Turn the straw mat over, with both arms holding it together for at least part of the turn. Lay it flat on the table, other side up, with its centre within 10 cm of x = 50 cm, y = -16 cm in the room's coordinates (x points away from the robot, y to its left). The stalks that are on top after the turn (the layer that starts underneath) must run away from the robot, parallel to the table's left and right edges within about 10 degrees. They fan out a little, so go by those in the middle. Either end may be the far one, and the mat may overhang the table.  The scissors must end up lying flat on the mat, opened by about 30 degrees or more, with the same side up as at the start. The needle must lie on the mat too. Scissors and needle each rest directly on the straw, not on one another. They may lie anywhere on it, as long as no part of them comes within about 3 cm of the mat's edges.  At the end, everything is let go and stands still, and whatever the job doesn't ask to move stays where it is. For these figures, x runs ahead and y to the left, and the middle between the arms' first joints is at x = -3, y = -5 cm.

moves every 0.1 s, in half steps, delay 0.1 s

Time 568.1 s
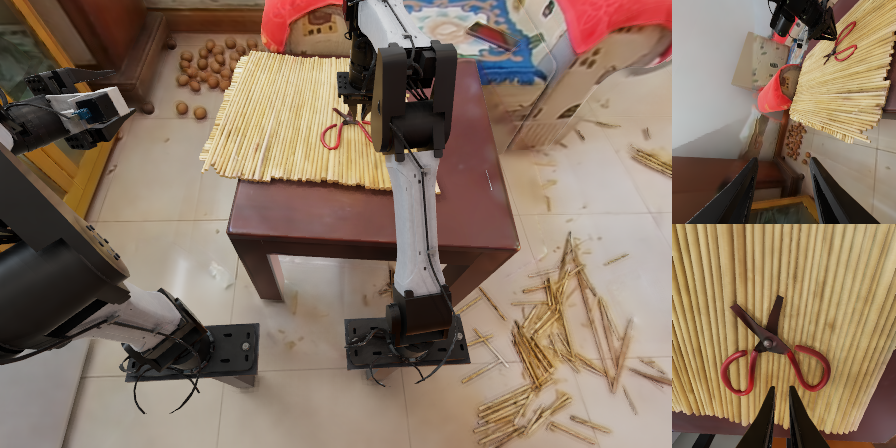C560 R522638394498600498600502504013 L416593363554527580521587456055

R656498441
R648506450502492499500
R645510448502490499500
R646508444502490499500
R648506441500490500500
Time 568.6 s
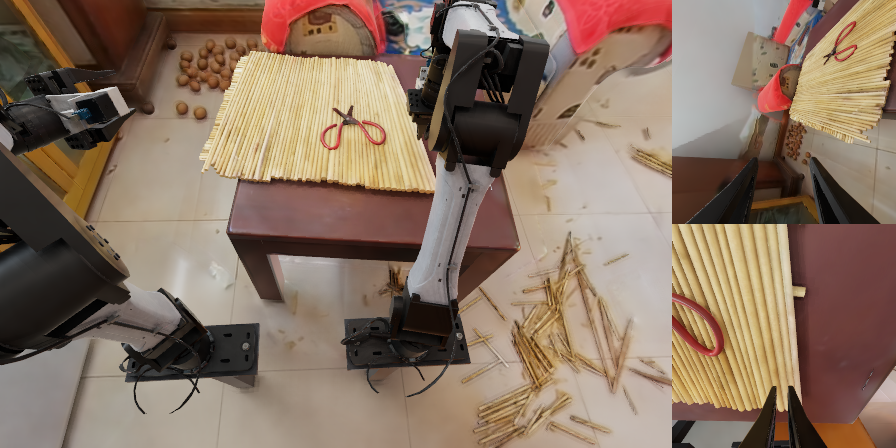C560 R555638382498600499600502498013 L416593363554527580521587456055

R647504439500490500500
R645504440500488500500
R623518442498488501500
R606532448496486501500
R559552465494486502500
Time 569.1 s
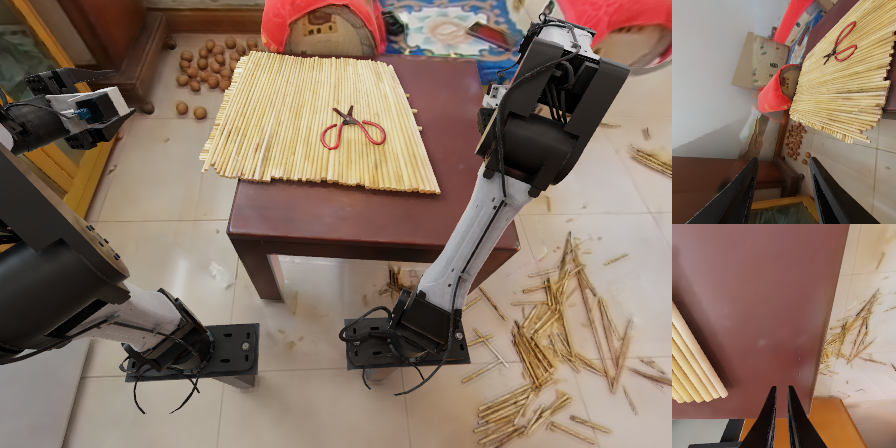C560 R587639371499600502600501494013 L416593363554527580521587456055

R522570482493486504500
R494568491491486505500
R483558492489488507500
R483542492491492506500
R483534492491492506500
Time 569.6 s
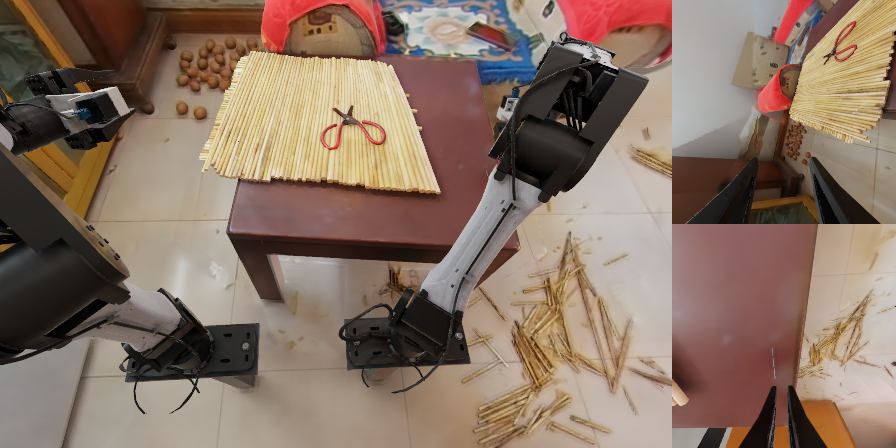C560 R592643370501600503600499498013 L416593363554527580521587456055

R482534488489494507500
R482534486489494507500
R482530488489494507500
R485522492493496504500
R491508498
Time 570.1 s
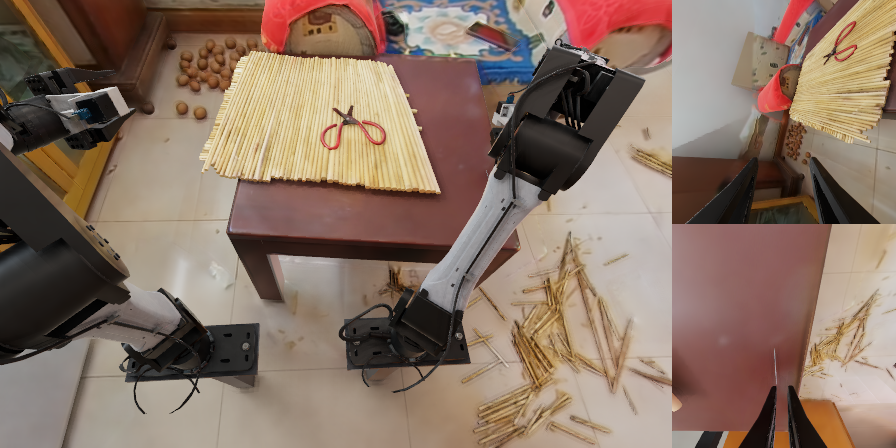C560 R591647369498600499600502500013 L416593363554527580521587456055

hold
R501496502
R502496501
R502496501
R502496499
R502496501
R502496499
R502496501
hold
R502496499
R502496499
R502496501
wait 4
R498510499
R493524498
R493532498
R493534496
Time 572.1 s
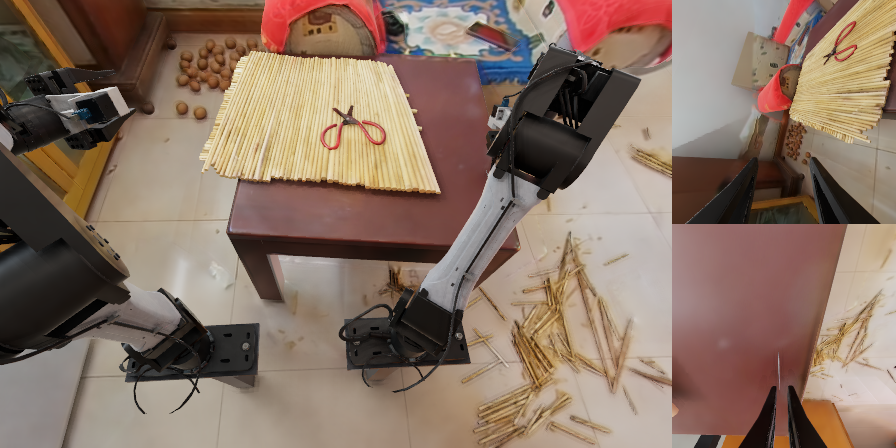C560 R589650368498600499600502501013 L416593363554527580521587456055

R496526501
R496524501
R494524500
R493524498
R493522498
